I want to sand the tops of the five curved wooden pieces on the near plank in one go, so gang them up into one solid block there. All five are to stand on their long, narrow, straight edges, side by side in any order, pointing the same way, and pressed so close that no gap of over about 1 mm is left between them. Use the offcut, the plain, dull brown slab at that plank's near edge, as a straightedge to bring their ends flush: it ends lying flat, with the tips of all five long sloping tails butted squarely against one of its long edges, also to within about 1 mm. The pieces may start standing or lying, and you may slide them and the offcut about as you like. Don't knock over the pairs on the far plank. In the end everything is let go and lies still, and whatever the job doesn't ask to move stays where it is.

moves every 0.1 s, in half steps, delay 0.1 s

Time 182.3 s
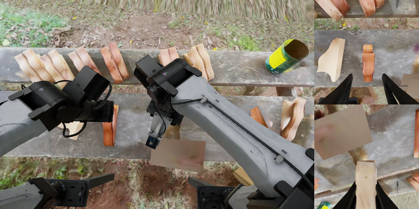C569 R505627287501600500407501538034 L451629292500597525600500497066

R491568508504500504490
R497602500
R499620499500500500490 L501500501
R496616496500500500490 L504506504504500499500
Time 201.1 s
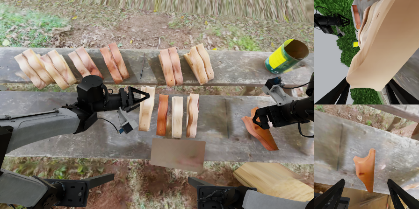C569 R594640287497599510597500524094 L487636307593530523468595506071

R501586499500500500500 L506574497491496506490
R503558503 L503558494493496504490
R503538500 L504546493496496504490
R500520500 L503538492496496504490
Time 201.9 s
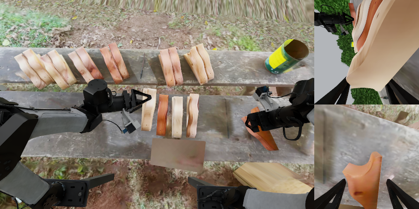C569 R595651288498599511597499524083 L488642308593530524468595506071

R493510490496498501487 L500538486490498507490
R493510490496498501460 L499538487490498507490
R494508491496498501460 L499538487490498507490
R494506491496498501460 L499534487491498506490
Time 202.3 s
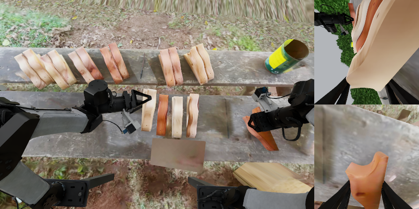C569 R594652287497599511597500524061 L488644308592531523467594505071

R496504490496500501460 L499524490496498504490
R492496486494500503460 L499510496
R487490481493500504490
R479458484494500511490
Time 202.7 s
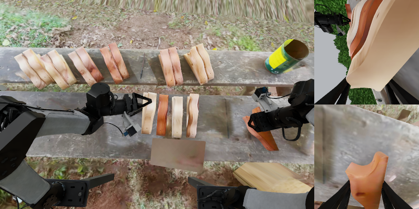C569 R594652287497599511597500524061 L488647306591533523465594502071

R469426486494502517490
R441408505498506541490
R418398527505512559490
R379420540505520591490
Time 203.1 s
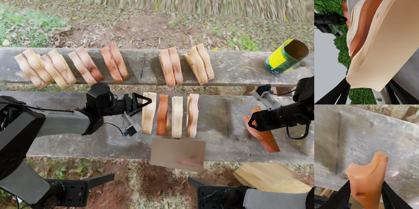C569 R589642288485598509596513523061 L488647306591533524465594502071

R347448541497526615490
R326472536490528633490
R321470541490530639490
R336460544493528627490
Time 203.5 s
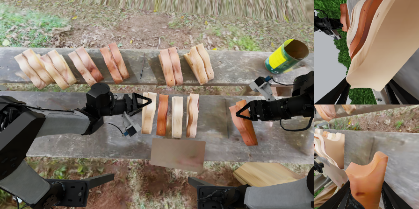C569 R570641294437577510578562510061 L488647306591533524465594502071

R348458540492526617490
R388458526492522589490
R423458519494520565490
R459456515498516541490
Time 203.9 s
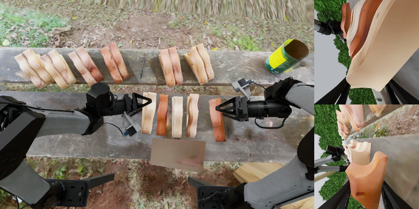C569 R552641298411544514545589502061 L488647306591533524465594502071

R476460512497512528490
R483468508496508521490
R484474504494506517490
R486474503494506517490
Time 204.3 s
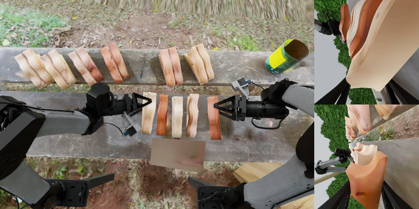C569 R551639299410539517540591503061 L488647306591533524465594502071

R486474503496506516490
R487478501496504513490
R490484501497502508490
R494490500497502506490
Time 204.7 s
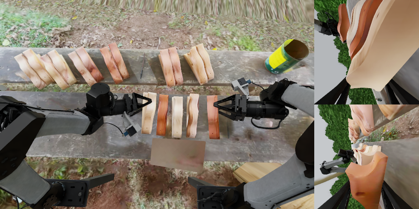C569 R550637299408535518535593501061 L488647306591533524465594502071

R499494501
hold
hold
hold
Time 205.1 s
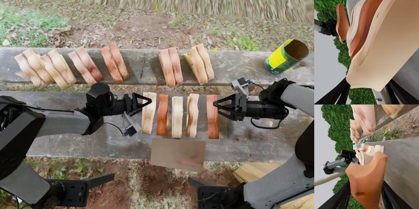C569 R549636299407533519533594499061 L488647306591533524465594502071

hold
R499502501 L500502500
R496504504 L500506500
R490512504503498497490 L500506500
R486522506506498497490 L500506500
R490538504506498497490 L500506500
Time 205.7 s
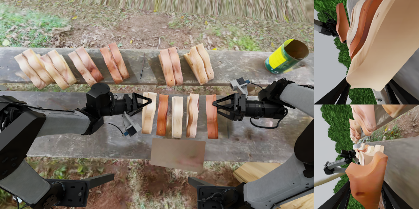C569 R548636300407533518533594499061 L488647306591533524466594503071

R493552501 L500506500
R499558501 L500506500499500501514
R499558499501500499490 L499506499499500501514
R499544501 L499504499499500501513
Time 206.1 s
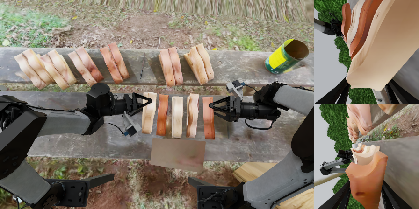C569 R547643299407533517533594498061 L488646307592531524467594504083

R499530501 L497508497496498504500
R500522500 L497506497496498504500
R499522499 L497504497496498504500
R499520496 L497502497496500504500
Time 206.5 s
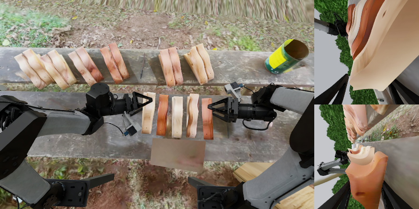C569 R547646300407533518534594499061 L488646307592531524467594504084

R499518496 L497500497496500504500
R499514496 L489500497496500504500
R499512496 L483502497496500504500
R499512496500500500514 L469500500496500504500
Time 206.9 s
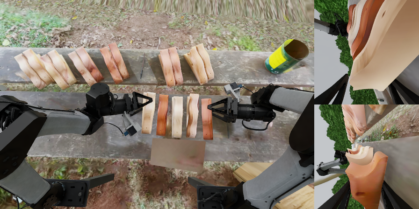C569 R547646300407533518534594499061 L488646307592531524467594505084

R499512496500500500514 L456500501494498503500
R499508496500500500513 L443502502494492503500
R500506497 L441502502494488503500
R500506497 L448502498494488506500
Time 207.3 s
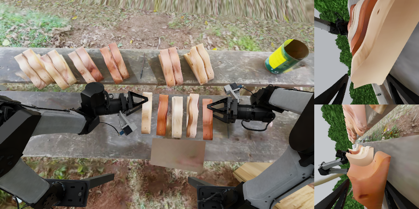C569 R547646300407532519532595499074 L482646307592531525467594503084

R500504497 L455504500494488506500
R501500496 L466506494489492506500
R501498496 L475508488484496507500
R507498493500496497500 L479490487469496508500
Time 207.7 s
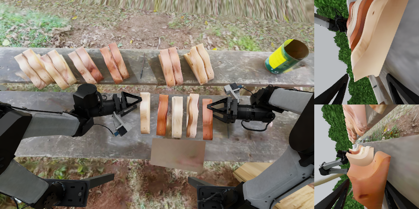C569 R547646300407532519532595499074 L478646307591532528467594501084

R511498492 L478472486456496509500
R524498490 L480450483426484511500
R537498492499496496500 L486434483404470510500
R550498493500496494500 L486452472378456513506
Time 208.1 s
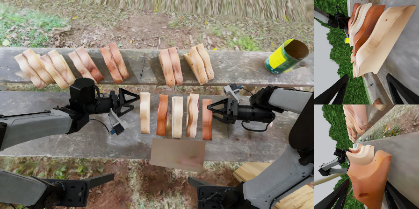C569 R548646299407531518531595499074 L476638307588541523464590477084

R555498491500496494500 L482482462358448518506
R550498488500494494500 L478510455347442524505
R545500486499494493500 L478516449346442525500
R531500483497492494500 L482516453360446525500
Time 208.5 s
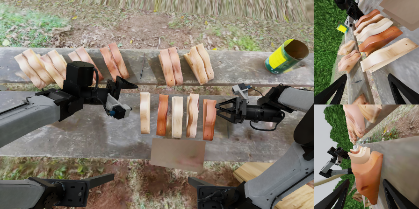C569 R556646300407530521531595499074 L475631306581557513473557422091

R521498485497492494500 L482520459372452524500
R513484482501488493500 L483520460404464519500
R509470480507484490500 L485512464432474513500
R510450482530472482500 L489504469457486508500
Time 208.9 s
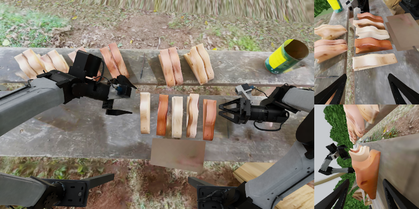C569 R557645299407530519531595500074 L474634302575567498487511401091

R512432480550460474500 L493496482474492505500
R514426480580444461508 L497492489484496501500
R512428477598430454508 L499492490490498501500
R512452475608422450509 L500492492492498500500
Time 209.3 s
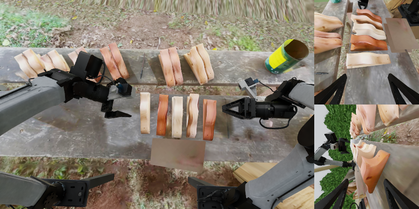C569 R559639298408536513538588528079 L474634301573568495490503401091

R507472470612416449505 L500492494
R507486470611416447508 L500492497
R512492475612416446505 L501494499
R512496477602428450506 L501494499
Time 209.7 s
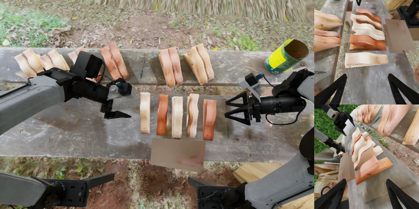C569 R559635296415552505532544584090 L473634300573568493491500400091

R510498479591440453500 L501496499
R511500483564460462500
R511500489544476471500
R513500496526486478500
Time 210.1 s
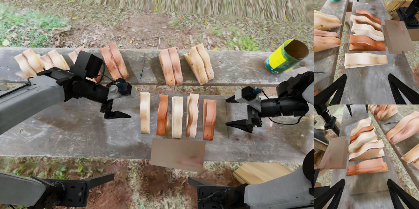C569 R559634293422562508518509598093 L474634300573568493491499400091

R511500497514490483500
R511498497509492486500
R510496496507494487500
R509496494506494489500
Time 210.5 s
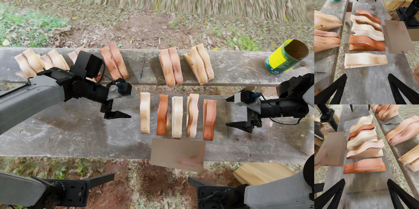C569 R560635293424564510515502599093 L474634300573568493491499400091

R507494496504496490500
R504496496501498493500
R503498497
hold
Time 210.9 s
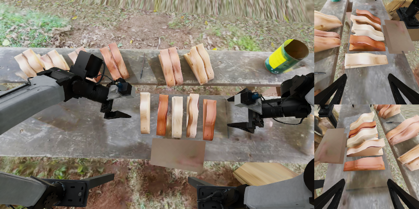C569 R561634293427567510513499599093 L474634300573568493491500400091

hold
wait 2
R499508504503500500500 L499504504503500500500
R499516507504498499500 L499510507506500497500
R493546507 L499542507
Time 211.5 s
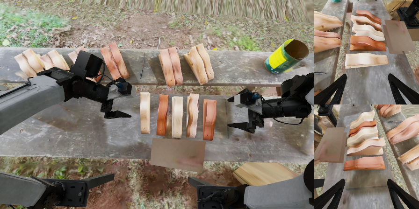C569 R561635293427568511512498599093 L474634300574567494491501400091

R489574506503496500500 L499572501
R487596501499496501500 L501596499499500501500
R489606503496496504500 L504610499
R493586504 L507590501496500501500
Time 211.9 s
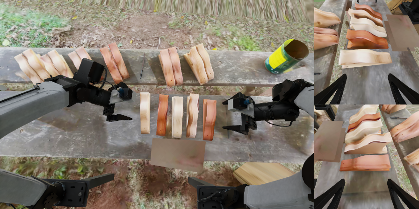C569 R559646292427568508510498600093 L473644299574567494491501400091

R494560506 L506562506
R493532510503496500500 L513530510
R490520510 L517520506
R477518508 L533520499497498503500
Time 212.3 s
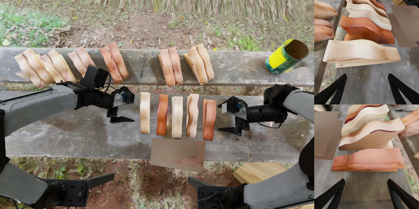C569 R558651293427568508508497600093 L474649301574567495491502400091

R467516507 L547522493494498503500
R453516507496502504500 L564522494494496506500
R443512508494504506500 L571522498496496504500
R439504512497506506500 L579520504497494506500
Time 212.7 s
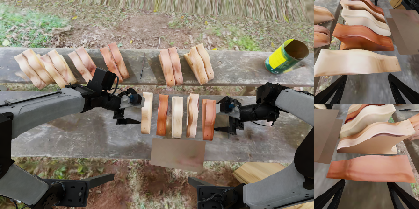C569 R551654293428569504504499600093 L483650297575566492490500401091

R436494515500506506500 L583516508500494506500
R440490516503506506500 L576516509501494504500
R445490515501506507500 L569514511501494504500
R457492514503508509500 L554516512501494504500
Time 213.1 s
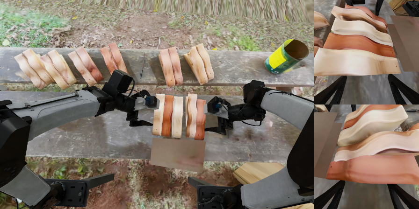C569 R543654293429570503503499600093 L494650296575566491489500401091

R465494512501506510500 L544516513503494503500
R473492510501506510500 L534514512
R473492510501502510500 L532510510
R473490507503502511500 L534508509
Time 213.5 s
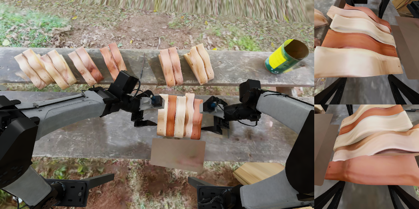C569 R541655294430571505506499600093 L497651296573568493492498400091

R473490507501502513500 L534508509506502497500
R473490507501500513500 L534508509506502497500
R473490507501500513500 L532506510506502497500
R473490504501500513500 L531504509507502499500
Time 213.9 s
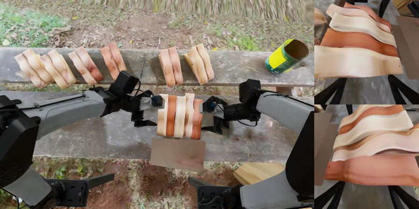C569 R541655294430572505506499600093 L497651296573568492492497400091

R475490503501498513500 L532504507509504497500
R490490496500498514500 L514506506506504497500
R503488492497498514500 L497508506506504497500
R527472488494498514500 L472494505503504500500
